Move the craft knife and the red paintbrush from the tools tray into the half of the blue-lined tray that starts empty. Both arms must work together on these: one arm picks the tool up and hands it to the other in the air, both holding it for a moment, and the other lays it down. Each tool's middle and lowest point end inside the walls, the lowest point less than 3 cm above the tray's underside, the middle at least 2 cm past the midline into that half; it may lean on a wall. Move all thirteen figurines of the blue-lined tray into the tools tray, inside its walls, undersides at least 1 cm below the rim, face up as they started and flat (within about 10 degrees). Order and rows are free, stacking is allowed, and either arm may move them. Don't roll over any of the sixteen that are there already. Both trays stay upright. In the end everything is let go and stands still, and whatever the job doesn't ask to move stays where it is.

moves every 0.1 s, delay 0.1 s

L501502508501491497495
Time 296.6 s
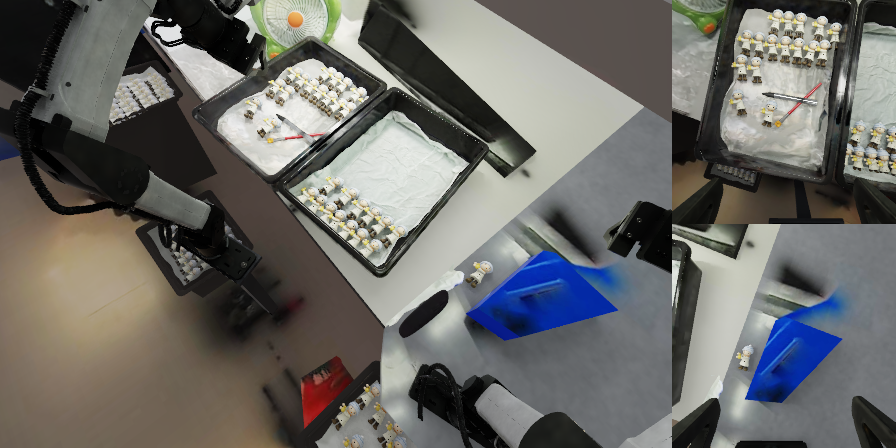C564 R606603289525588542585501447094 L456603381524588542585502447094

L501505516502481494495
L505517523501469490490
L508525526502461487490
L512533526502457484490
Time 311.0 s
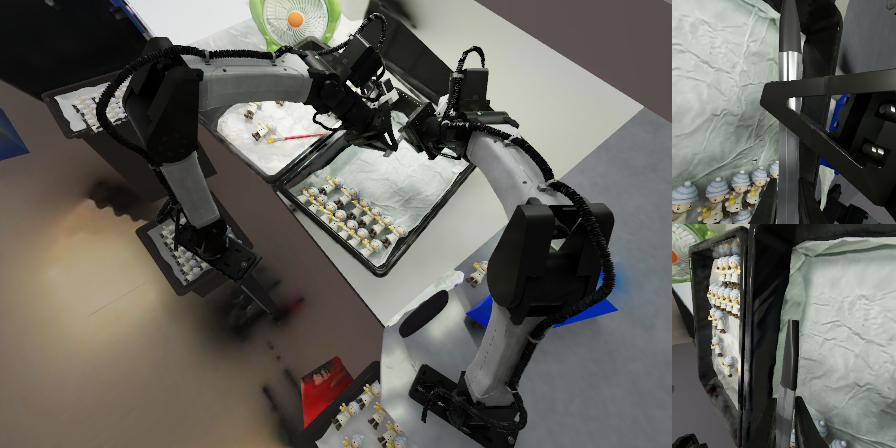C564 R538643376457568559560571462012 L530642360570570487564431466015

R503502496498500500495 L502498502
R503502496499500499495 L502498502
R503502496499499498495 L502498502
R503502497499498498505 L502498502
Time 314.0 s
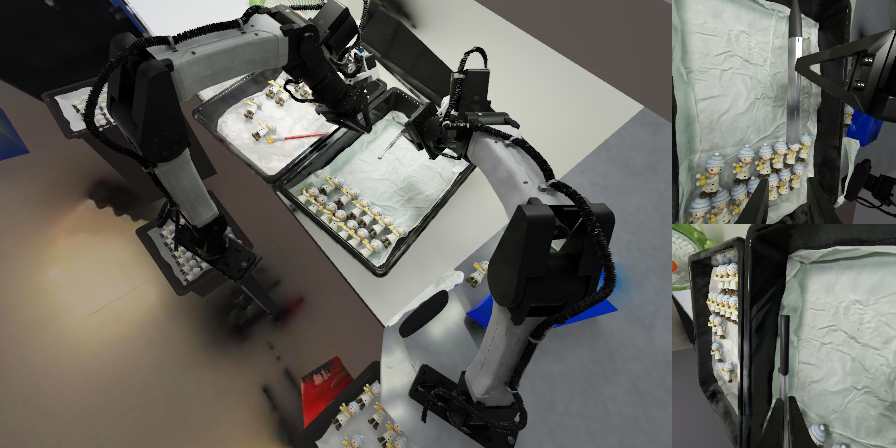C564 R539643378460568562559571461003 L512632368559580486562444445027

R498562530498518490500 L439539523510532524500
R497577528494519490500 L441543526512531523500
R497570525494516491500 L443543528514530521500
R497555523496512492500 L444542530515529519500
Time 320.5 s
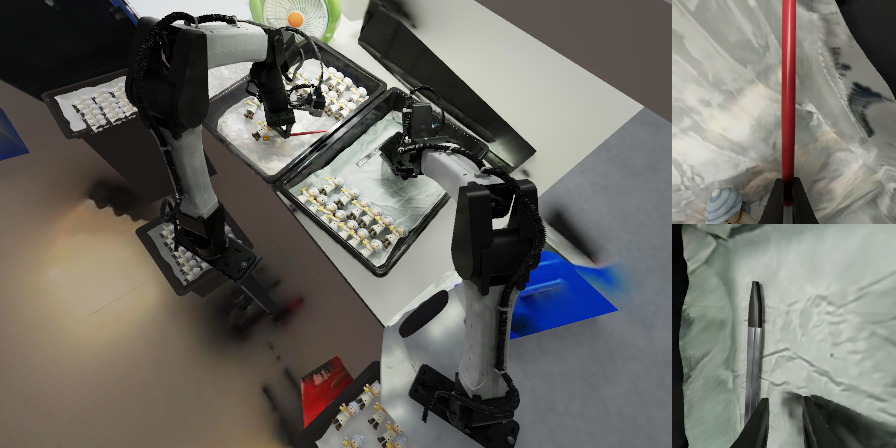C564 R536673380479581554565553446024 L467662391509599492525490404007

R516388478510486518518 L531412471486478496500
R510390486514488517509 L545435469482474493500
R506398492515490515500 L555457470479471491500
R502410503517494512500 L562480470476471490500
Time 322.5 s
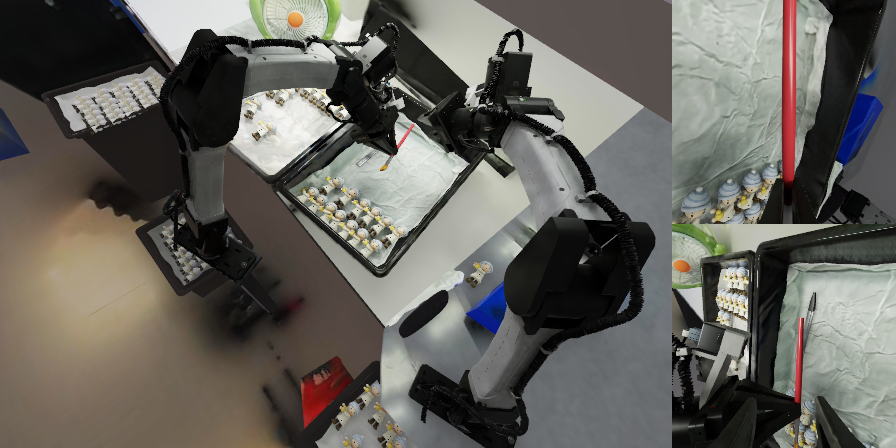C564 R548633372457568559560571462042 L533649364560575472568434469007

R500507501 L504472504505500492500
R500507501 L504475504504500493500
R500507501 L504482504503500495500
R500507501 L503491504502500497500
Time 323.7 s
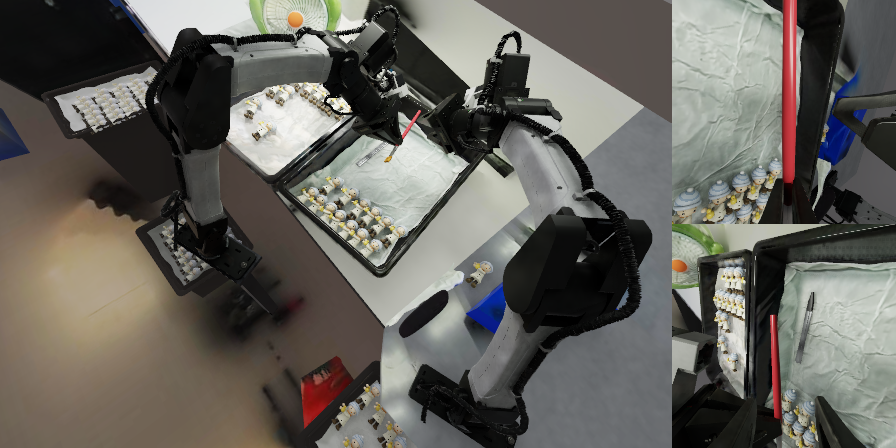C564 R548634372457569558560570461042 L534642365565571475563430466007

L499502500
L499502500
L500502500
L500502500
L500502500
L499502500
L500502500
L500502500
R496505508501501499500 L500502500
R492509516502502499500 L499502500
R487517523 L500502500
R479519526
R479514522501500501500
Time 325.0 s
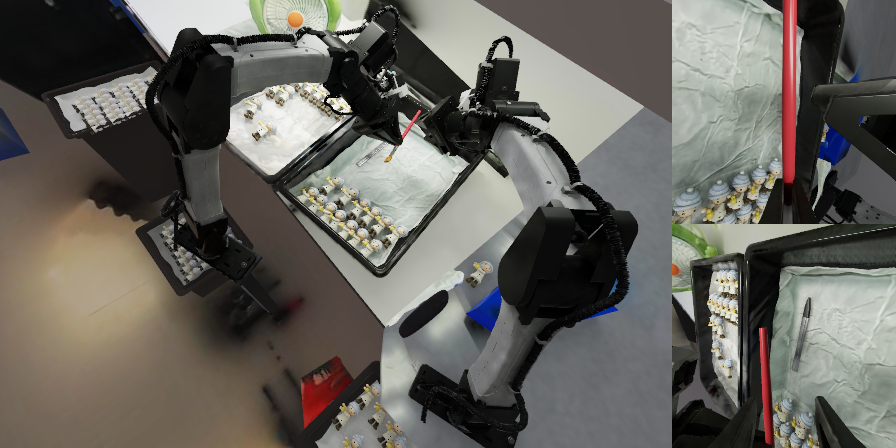C564 R547640376459570558560569460042 L534642365565571475563430466007

R483508516501500501500
R491498510
R496493506
R497491505
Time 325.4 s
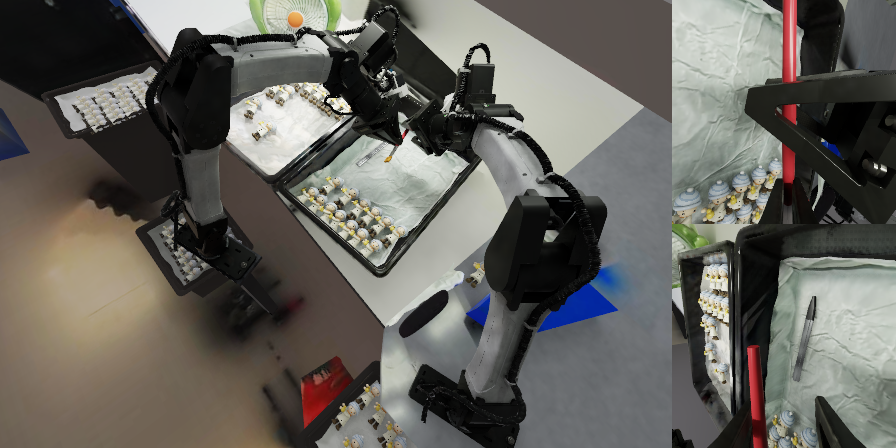C564 R542645380458570557561569460042 L534642365565571475563430466007

R497492504
R496493503501500501495
R497493503501501501495
R497495502501500501490
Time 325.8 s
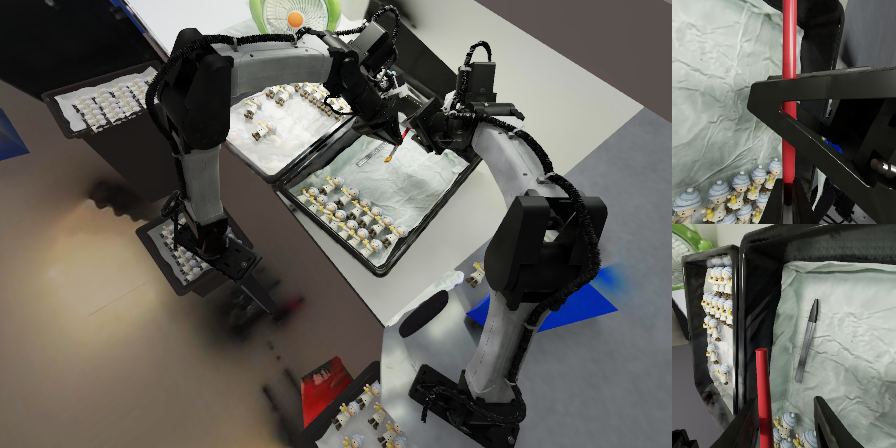C564 R542644380458570558561569461039 L534642365565571475563430466007

R497499500500500501490
R498500500500500501490
R499500500500500501490
R499500500500500500490
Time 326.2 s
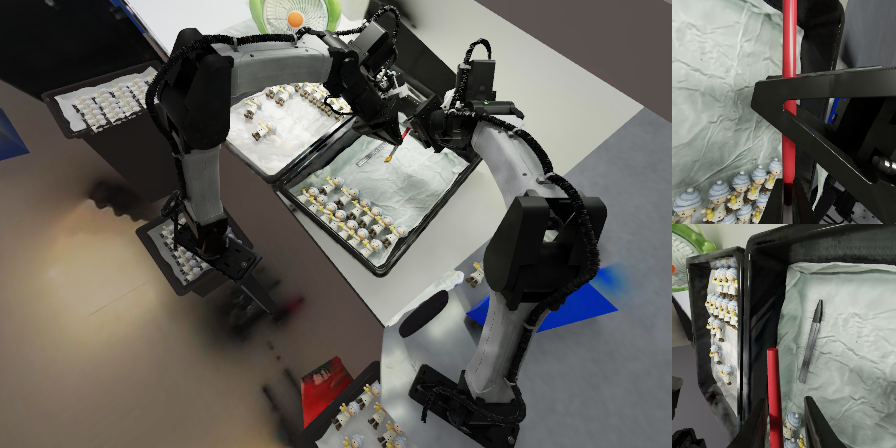C564 R542643381458569559560570461024 L534642365565571475563430466007

R499500500500500500490
R500501500500500500491
R500500500500500500493
R501501499499500500495
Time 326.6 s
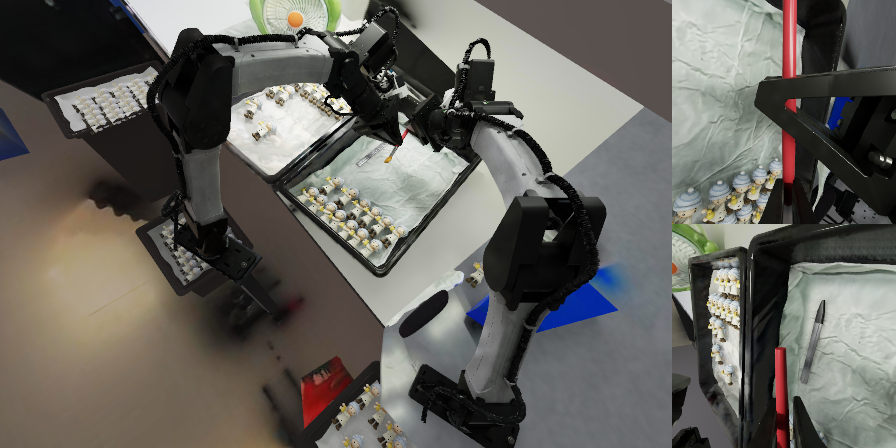C564 R541643381458568559560570462007 L534642365565572475563430466007

R502502498499500500495
R502502498499500500495
R502502498499500500495
R502502498499500500505
R502502498
R501502498
R500502498
R500502498
R500502498
R500502498
R500502498
R500502498
R500502498
R500502498
R500502499
R500502499
R500502498
R500502499
R500502499
R500502499
R500502499
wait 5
L500500500500500500514
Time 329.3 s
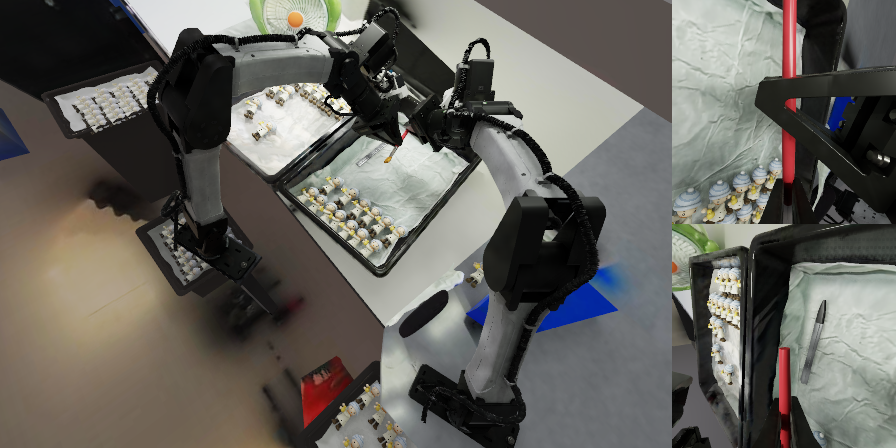C564 R541643381458569559560570462006 L534642365565572475563430466006

L500500500500500500514
L500500500500500500509
R500498502
R500497503
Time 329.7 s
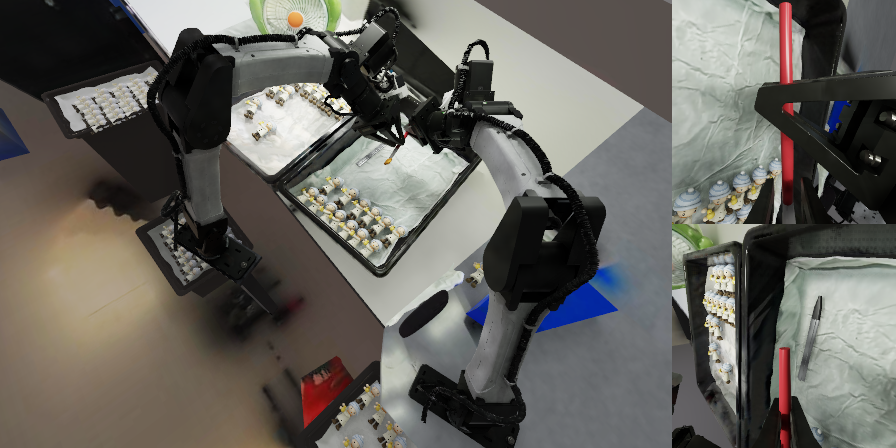C564 R541644380458570558560569460006 L534642365565572475563430466019

R500497503
R500497503 L489497498499501502500
R500497503 L478494497498502505500
R500498503 L464485497500503509500
R500498503 L453475499503503512500
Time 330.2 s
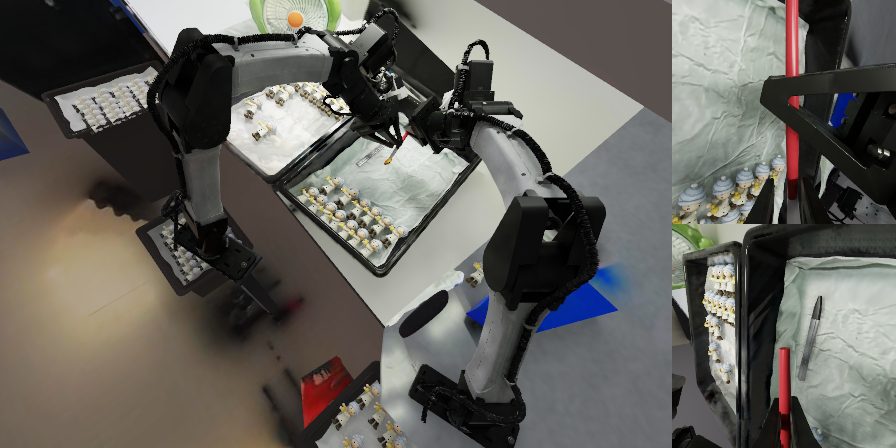C564 R541644380458570558560569460006 L532642364563573473564432465019

R501509493497493494500 L444474492512505517516
R503520482492486489500 L440479484519507521516
R508531475487476481500 L438493476523509524509
R513536471485469476500 L440504473525510525500
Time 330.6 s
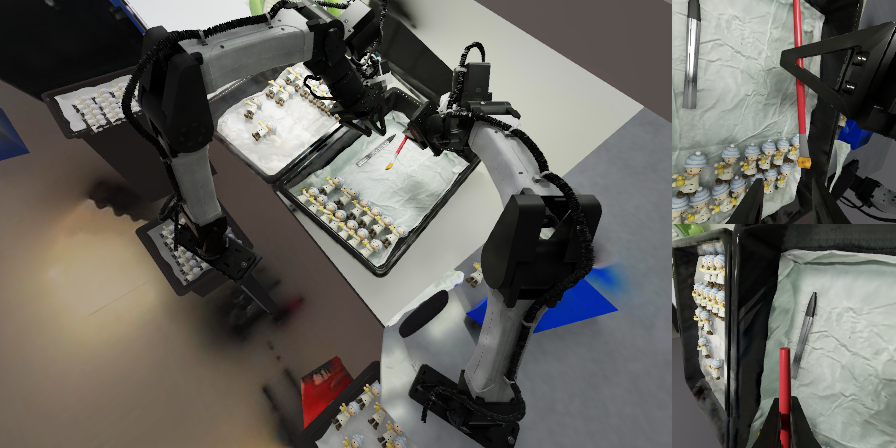C564 R541648379458574552567564463006 L519634364553583481570445454035

R519536476487466471500 L439516471525510525500
R524538478489464467500 L436524471524508526500
R524537485493466466500 L438524473523508524500
R523535490497467467500 L442521474522507522500
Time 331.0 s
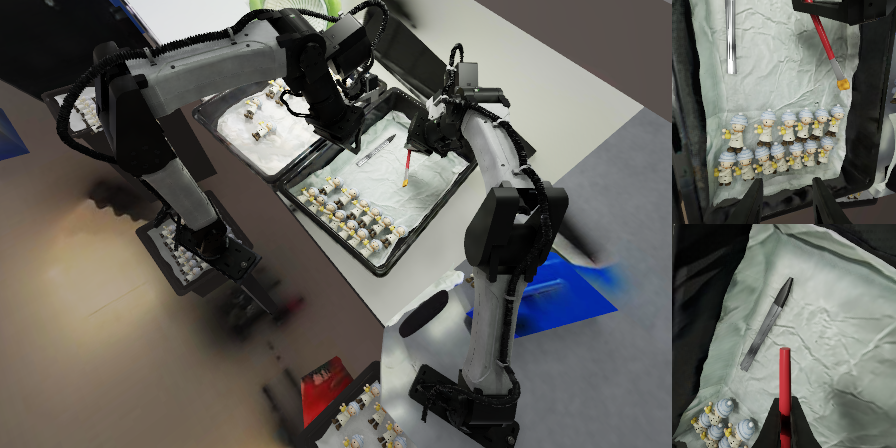C564 R544659378465587535589542485006 L505634353535594497571472435035

R516530491498473472500 L450518477519506518500
R512524494500477476500 L456517480516505515500
R503519496500485484500 L466515485510503512500
R496518497500491490500 L473514488506502509500
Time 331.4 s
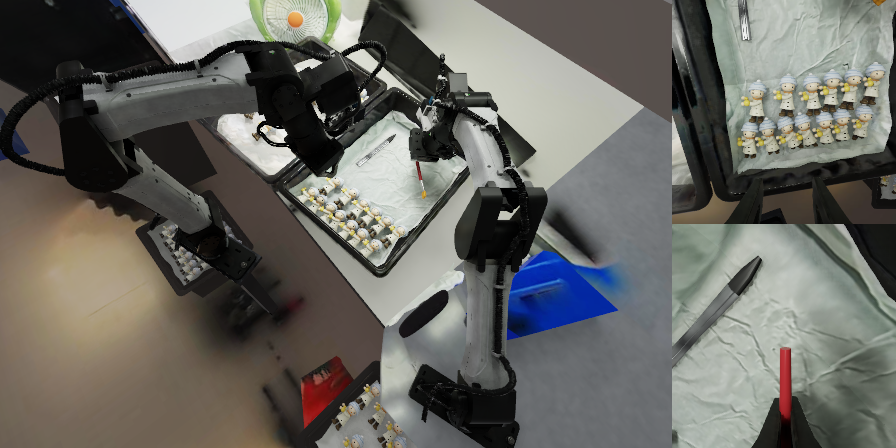C564 R550669377479594529598519508006 L494637343523597511564493424035

R494520497498495495500 L480511494503499507500
R494519497498498497500 L483510498502498506500
R496512500499499498500 L486508500502497505500
R496510499 L486508500502497505500
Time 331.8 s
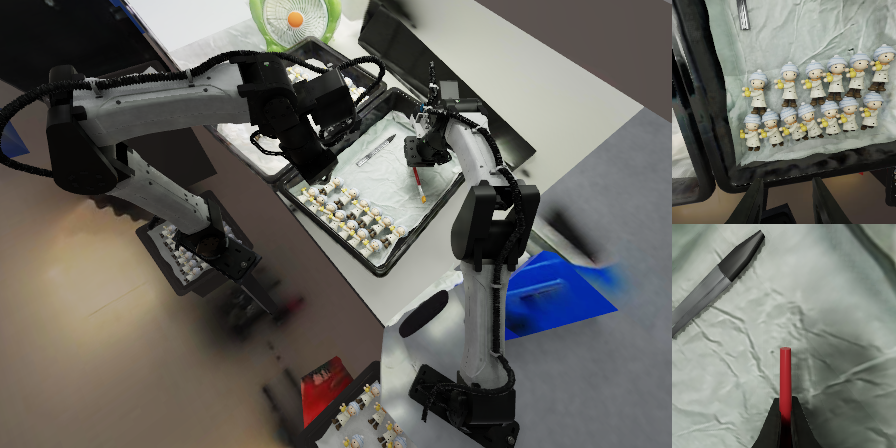C564 R549674377481595526598516513006 L492638341521597513562497422035

R496507498 L486508500501497505500
R496506497498499498500 L486508500501497505500
R497504497498499498500 L489506500501497504500
R496503497 L493504500501498503500
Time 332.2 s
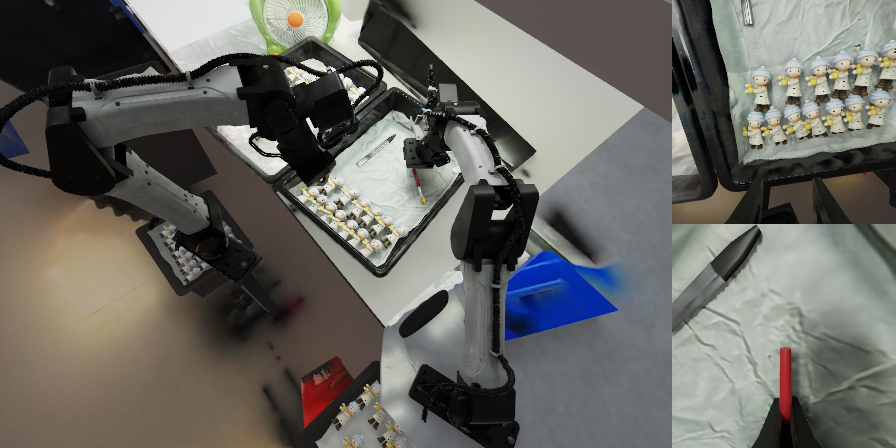C564 R549676377481595527598516513006 L490639341519597514563499422035

R496503497 L495502500
R496503497 L497501500
R497503497
R497502497
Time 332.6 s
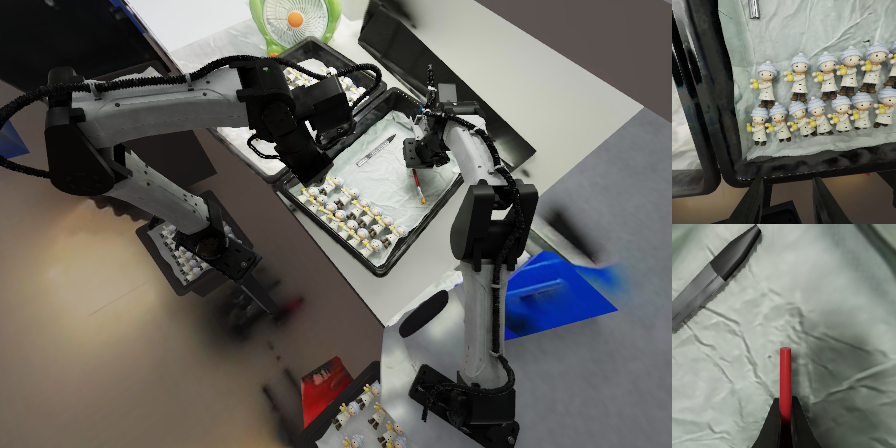C564 R549676377482595527598515513006 L489640341517597515564500423035

R498502497
R499502496
R499502496
R499502496
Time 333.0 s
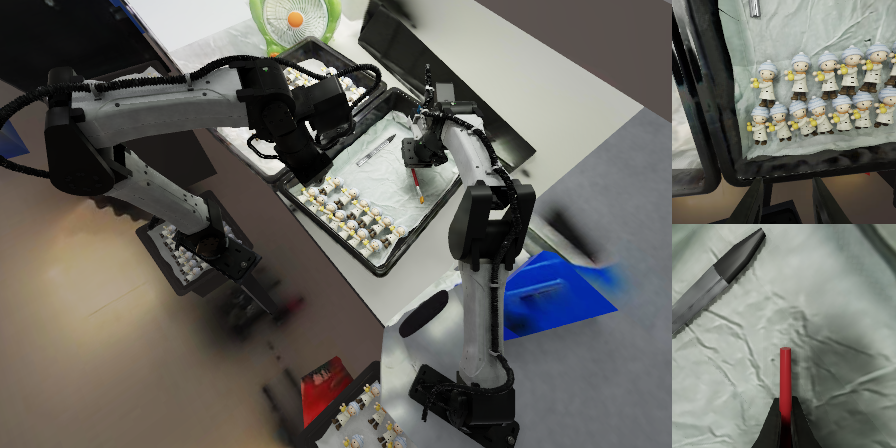C564 R548676377483595527598514514006 L488640341517597515564501423035

R499502497
R499502497
R500502497
R500502497
R500502497
R500502497
R500502497
R500502497
R500502498
R500502498
R500501498
R500502498
R500501498
R500501498499500500518
R500501498499500500518
R501502498499501500512
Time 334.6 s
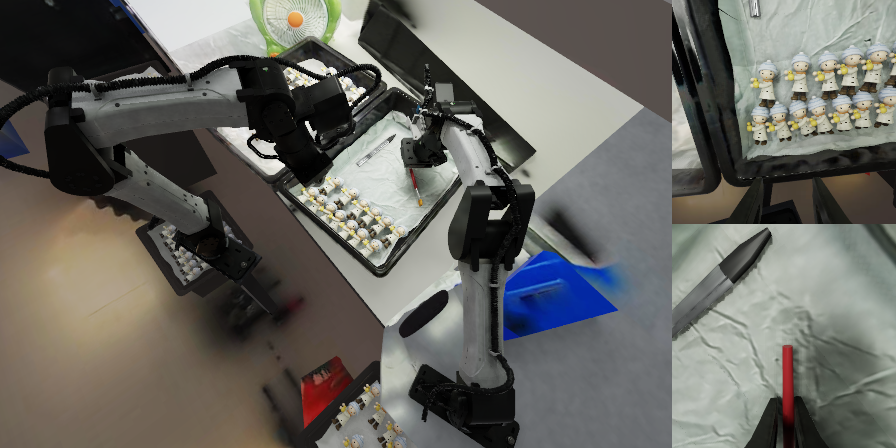C564 R547676377482595527598515515018 L488640341517597515564501423035

R507502499
R507502499
R507502499
R508496495498502499500 L506505505500502501500
R510489492497502499500 L511510510500505502500
R515474488499504499500 L520524522499507507500
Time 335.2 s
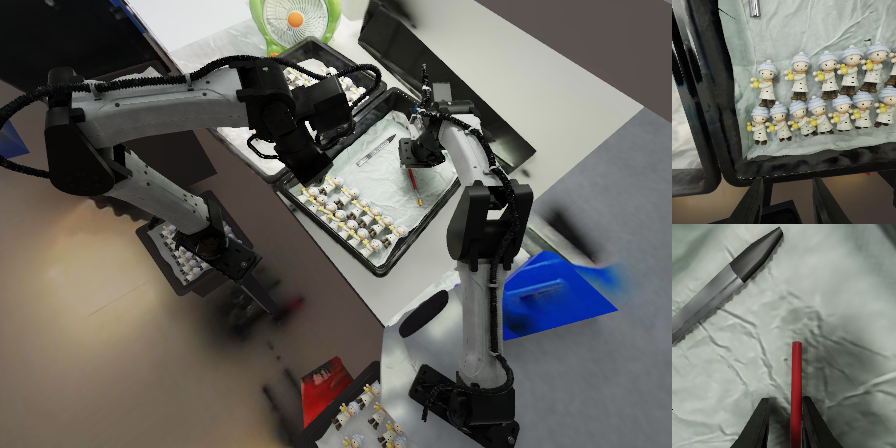C564 R546676377482595526598515515024 L488640341516598515563501422035

R520459485501505498500 L527536533498508512500
R529443473504509498500 L535542542498508513505
R536426467508513497500 L541539545499508511505
R544411466513515497519 L541533541500506506500
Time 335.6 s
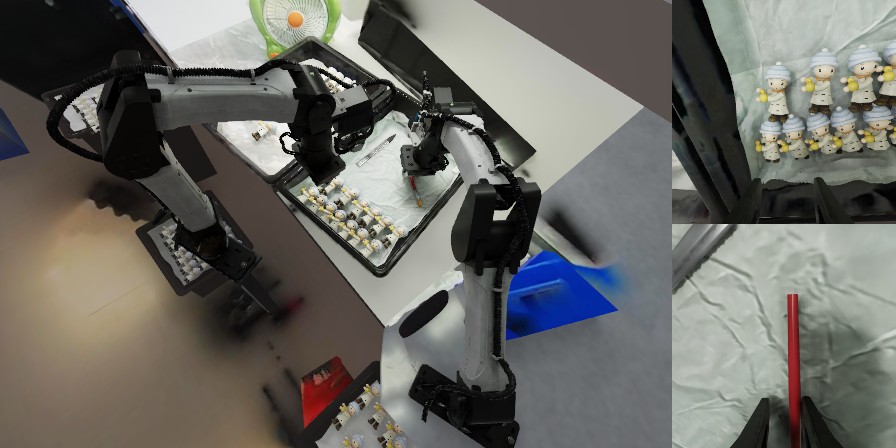C564 R548675366484597516598515513024 L492653350499600509560508420038

R547402473518517497519 L537531537501504504500
R547408471518517496510 L525528526502503501500
R546419466516517496500 L517526519503502499500
R545430460515517496500 L508520512502501499500
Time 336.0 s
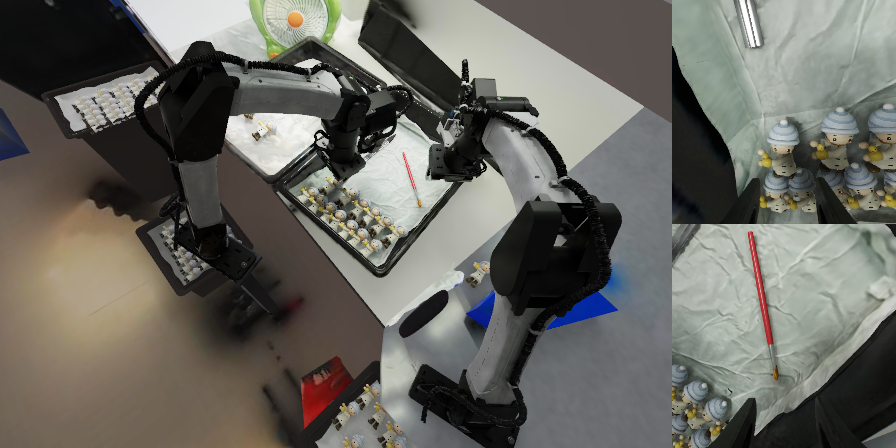C564 R559654352489597522599511501042 L501663358493600507557509419040

R546436454513518495500 L501519507501501501500
R547438450513518495500 L498517506500501503500
R547439449513518494500 L499514505500501503500
R546442446512517494500 L501511506
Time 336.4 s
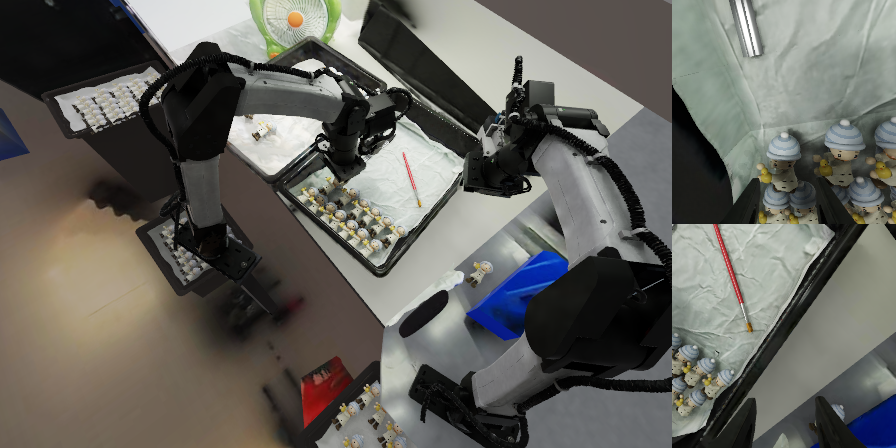C564 R571640335495596527599508488042 L501666359494600507557509419040

R544445445511516494500 L501510506
R542447443511515494500 L502510506
R541448442510514494500 L502510506
R540449442510513493500 L501508505
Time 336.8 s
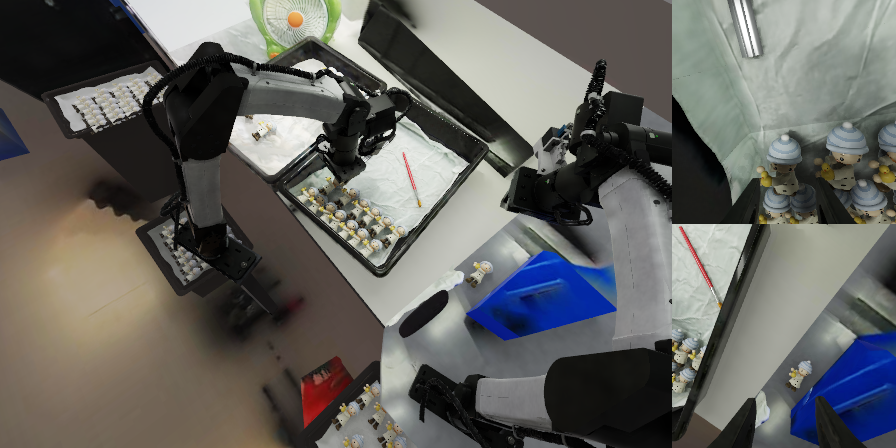C564 R583627318503595531596507472042 L501667359493600507557510418040

R539449443510512493500 L502503504
R536450448511511492500 L502500502
R534448453512511491500
R529449463514509490500
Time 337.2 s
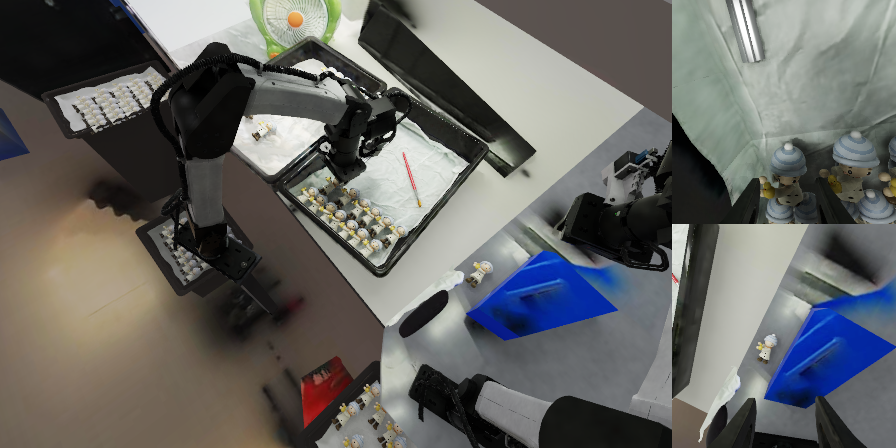C564 R598617298512594531590503456042 L501669360492599508556511418040

R525451470514508490500
R519458480513506490500
R516462487513506490500
R510468494512503491500
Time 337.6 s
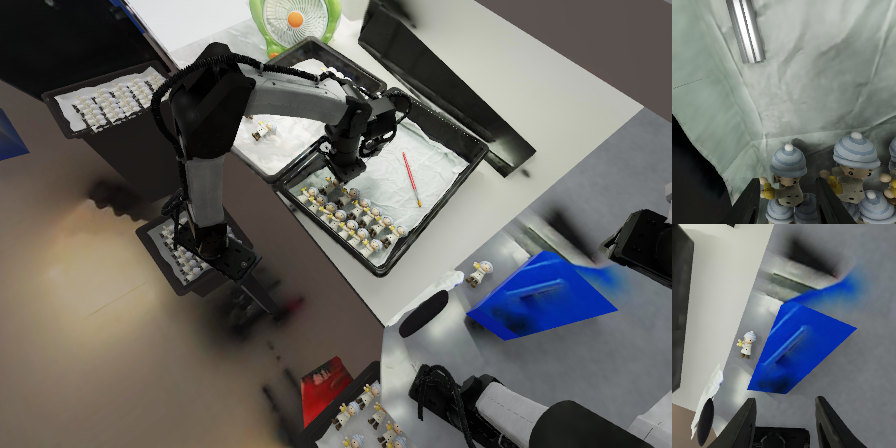C564 R604611290517593532586502449042 L501669360492599508556511418040

R506471497512502491500
R504472500512501491500
R504473500512501491500
R504473500512501491500
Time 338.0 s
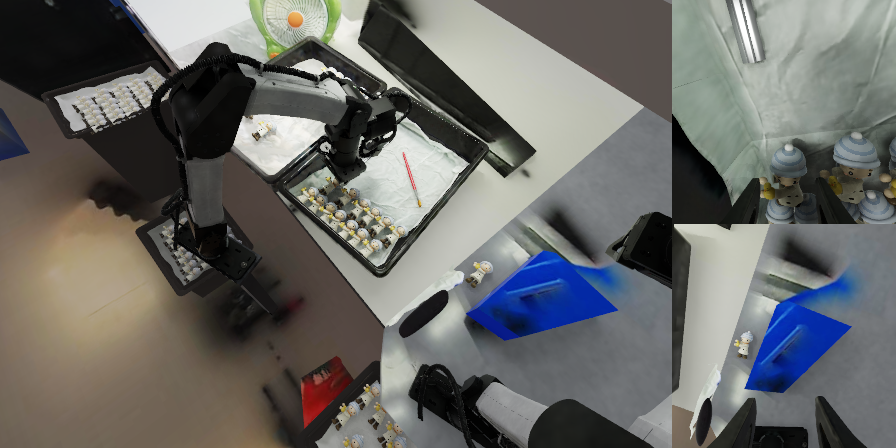C564 R605610289517593532586502448042 L501669360492599508556511418040

R504473500512502491500
R504475501511501492500
R505480504509501493500
R506489506505501496500
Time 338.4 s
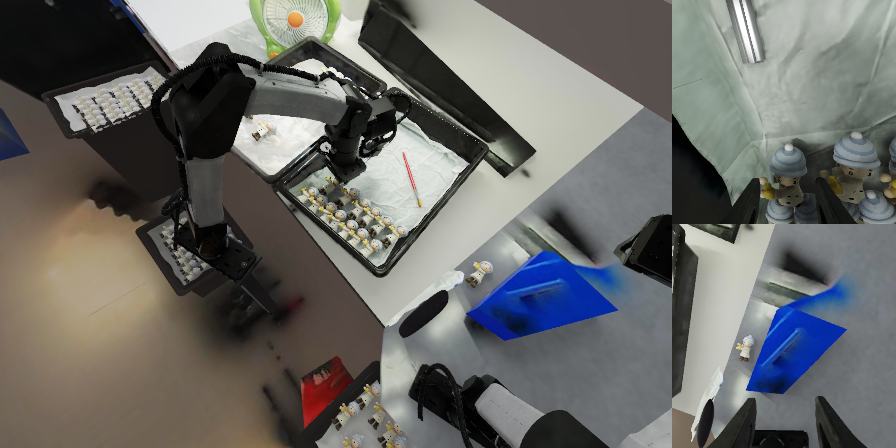C564 R605605287522590538585502448042 L501669360492599508556511418040

R506497506502500498500
R504500504
R503501503
R502502502
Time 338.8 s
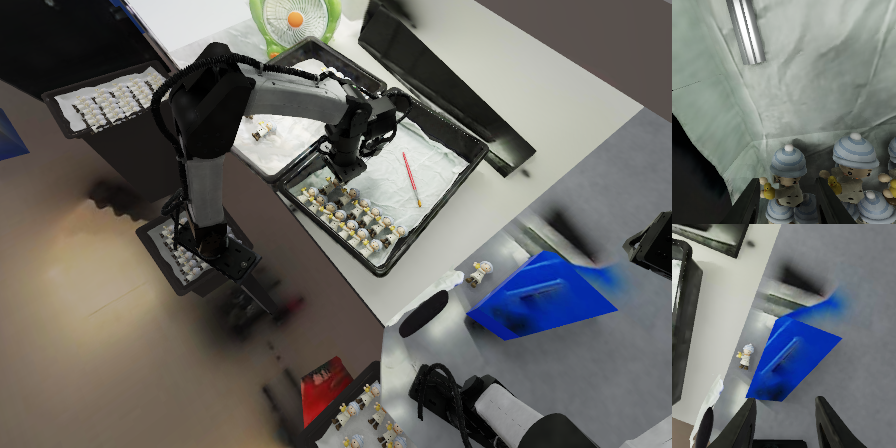C564 R606603288525587542585501448042 L501669360492599508556511418040

R501502501
R501502501
hold
hold
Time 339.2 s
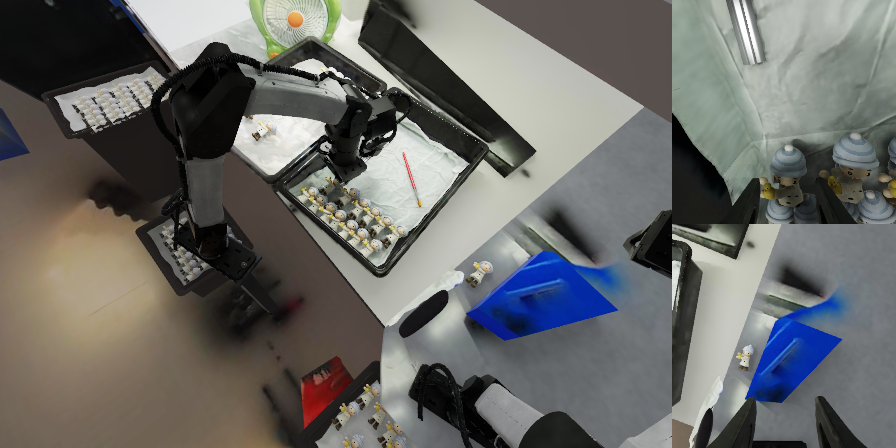C564 R606603289524588542585501448042 L501669360492599508556511418040

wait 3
L501504501501503499500
L502508502501506499500
L501511502501505499500
L499515501500503499500
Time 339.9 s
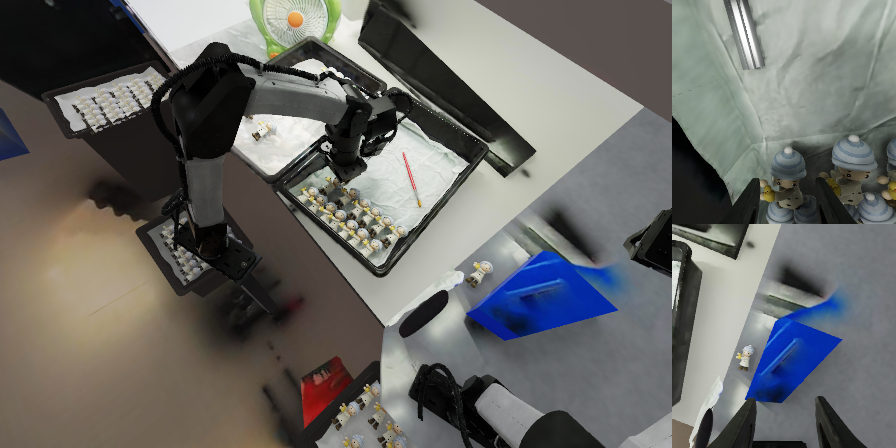C564 R606603289524588542585501448042 L502669361494599509555511417040

L494518499500502501500
L492519498499501503500
L493515498499501502500
L494511499
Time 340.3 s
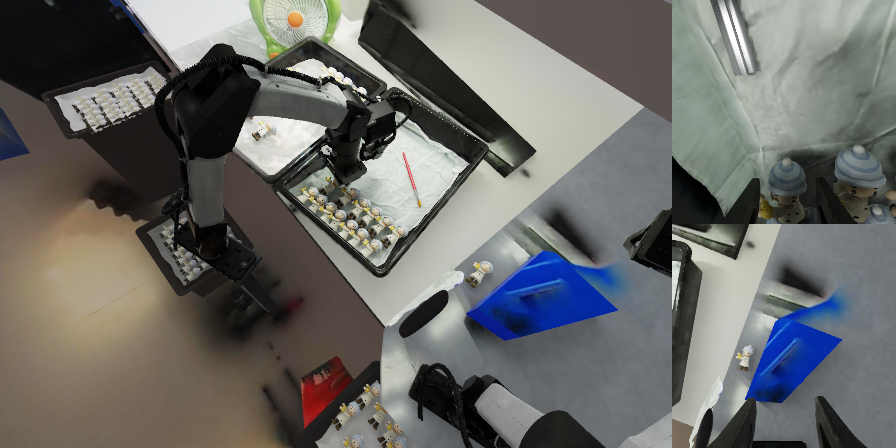C564 R606603289524588542585501448042 L502672361494599508554511417040

L494507499
L494506499
L494506499499501501460
L494506499499501502460
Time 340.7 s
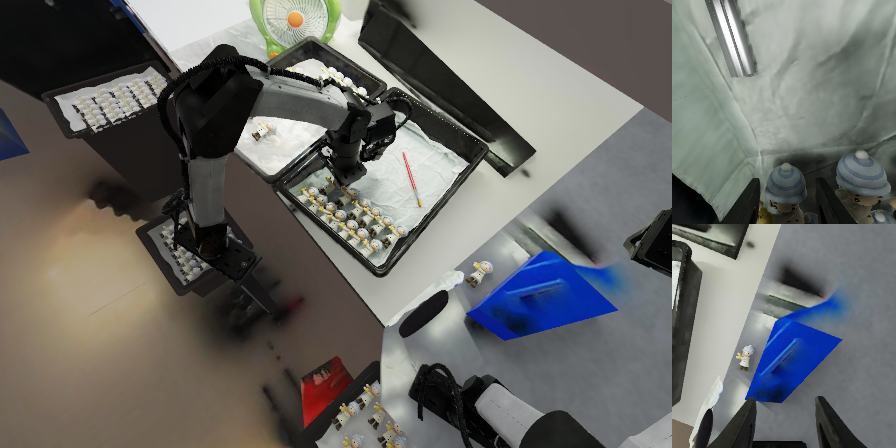C564 R606603289524588542585501448042 L502673361494599508554511417033

L495504499499501501475
L495504499499501501475
L495504499499501501475
L491496497498500504490
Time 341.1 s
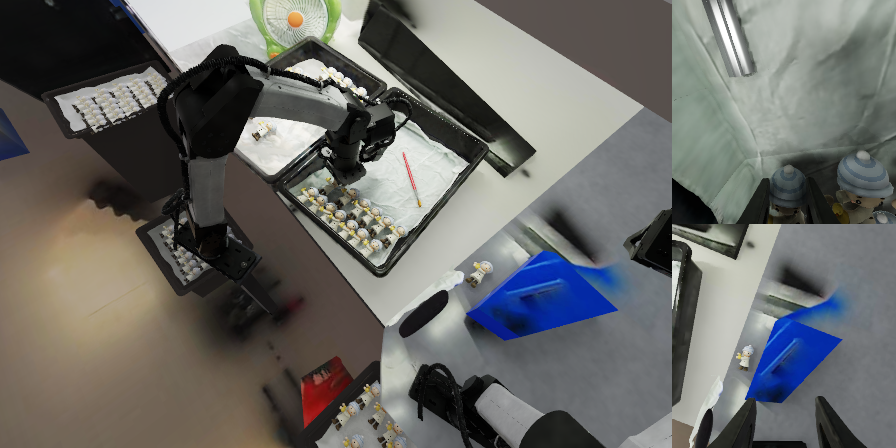C564 R606603289524588542585501448042 L502673361494599509553511416025

L487489495497500506490
L487476495496500507490
L488463496496500508490
L488449495495500509490
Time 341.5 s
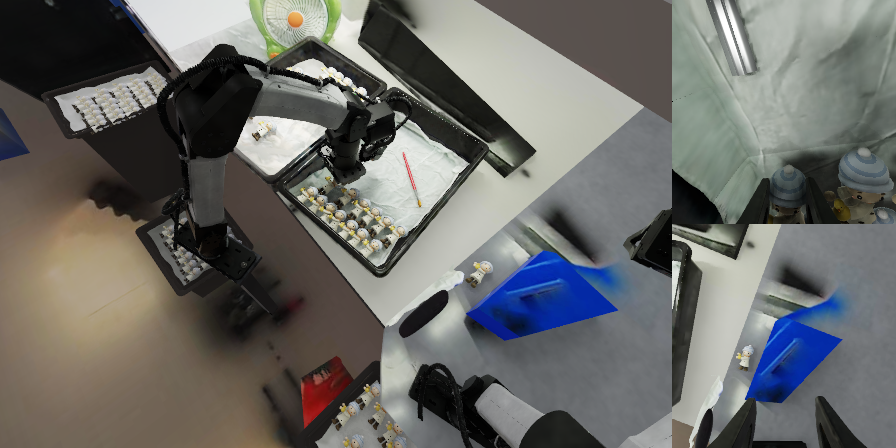C564 R606603289524588542585501448042 L502670361492599508553511416025

L487443494495500509490
L486432496495500506490
L483423496494499505490
L482422506494497499490
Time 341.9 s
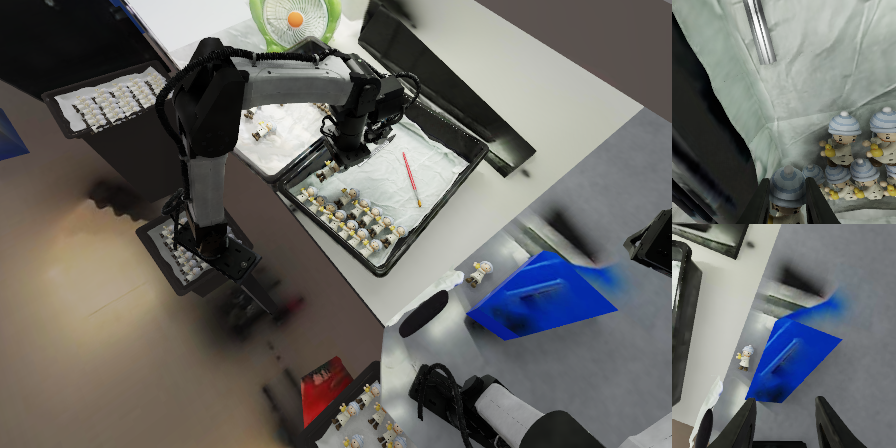C564 R606603289524588542585501448042 L502653363489599506553511416025

L481426514494496493490
L472446527493493490490
L467461536493490486490
L465480543493488487490
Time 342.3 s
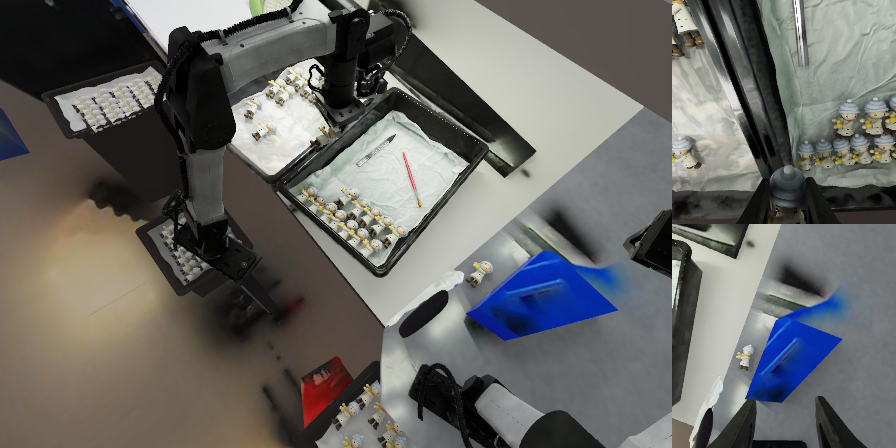C564 R606603289524588541585501448042 L497638374496600504560505420025

L469491546494488487490
L483512539498491488490
L497532533501494489490
L506552517501498493490
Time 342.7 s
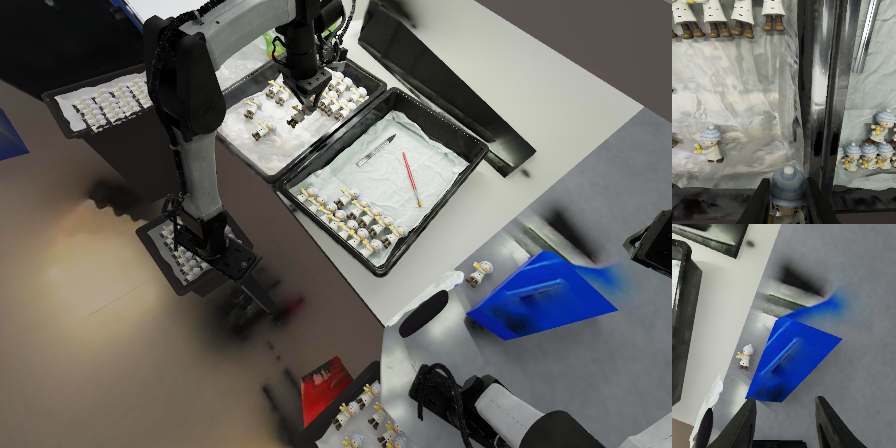C564 R606603289524588541585501448042 L483640389503600499573497432025

L512557507500500494490
L512549503500501495490
L512540502500501495490
L511529501500501496490
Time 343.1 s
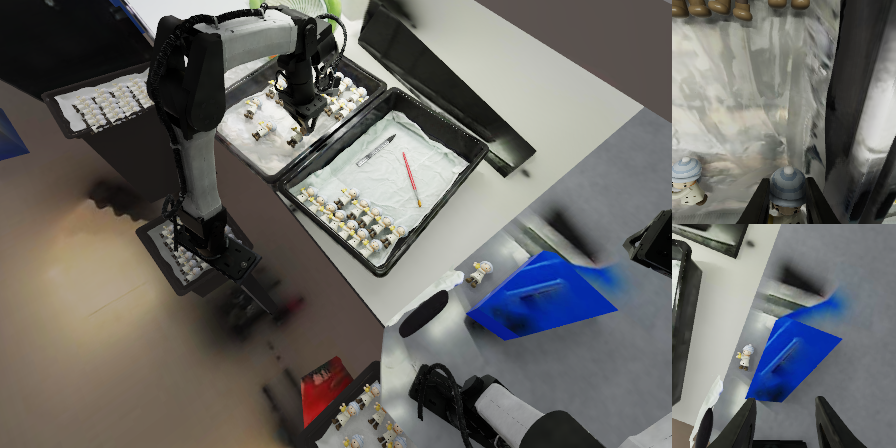C564 R606603289524588541585501448042 L480659389502600495574495433025

L510522499500501496490
L509515497499501497490
L507511495498500497490
L507506496498500497490
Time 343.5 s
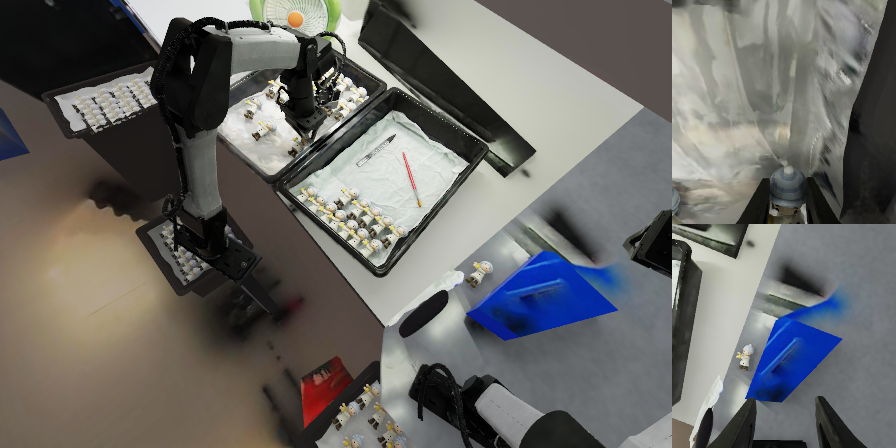C564 R606603289524588541585501448042 L480667389502600495574495433025

L507502497498500497490
L508501497498500497490
L508501497498501497490
L508501497498501497490
L508501497498501497490
L508501497498500497490
L507500498498500497490
L506500498498500498490
L506500498
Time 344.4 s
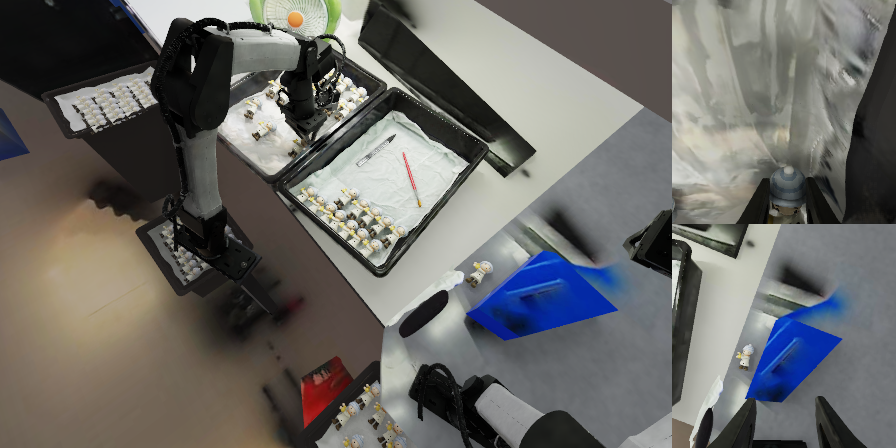C564 R606603289524588541585501448042 L480668389502600495574495433025

L506500498
L506500498
L506500498499500498514
L506500498499500498510
L506500498499500498508
L501497501
